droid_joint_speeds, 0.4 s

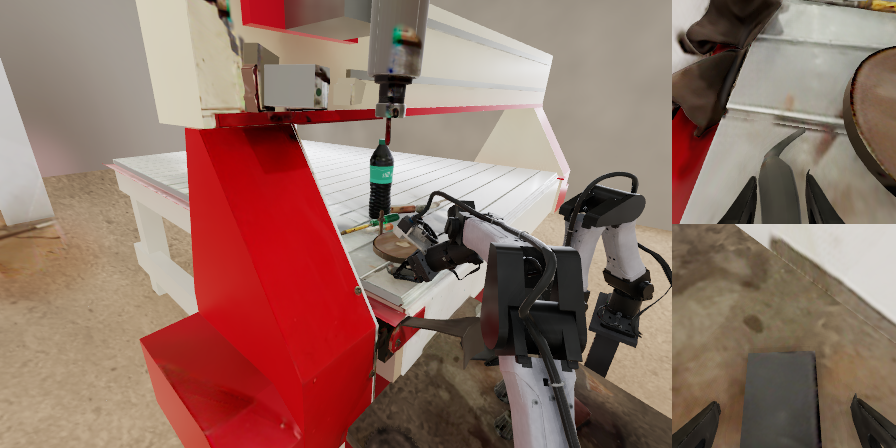R joints 57 123 31 50 17 2, 251 -123 -17, 63 45 -64, 68 -71 17, 91. L joints -55 134 126 -49 -45 -48, 421 40 217, 80 11 -59, 13 -99 -1, 33. Camera 74 638 605, 64 -68 -37, -73 -69 0

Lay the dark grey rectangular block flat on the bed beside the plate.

[-0.01, 0.00, 0.00, 0.00, -0.02, 0.00, 0.20, 0.00, 0.00, 0.00, 0.00, 0.00, 0.00, 0.69]
